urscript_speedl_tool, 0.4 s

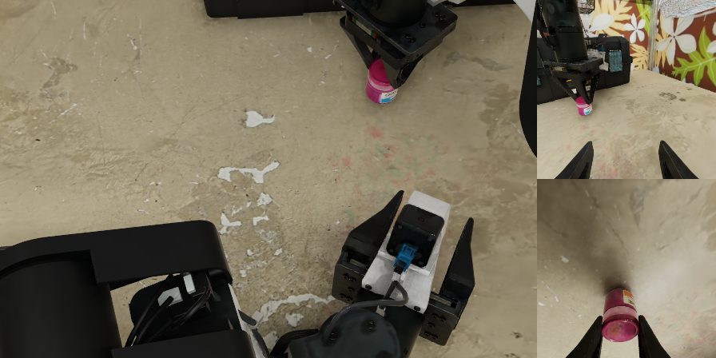R 117 668 562, 3 100 1, 66 -1 -75, 33. L 135 631 362, 44 -2 90, 90 2 -44, 59. Camera 716, 0 84 54, 100 0 0

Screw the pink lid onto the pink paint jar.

speedl(in_tool([0.002, 0.000, 0.000, 0.00, 0.00, 0.00]), a=5) # right
rq_move(214) # right
speedl(in_tool([0.000, 0.000, 0.000, 0.00, 0.00, 0.00]), a=5) # left
rq_move(94) # left
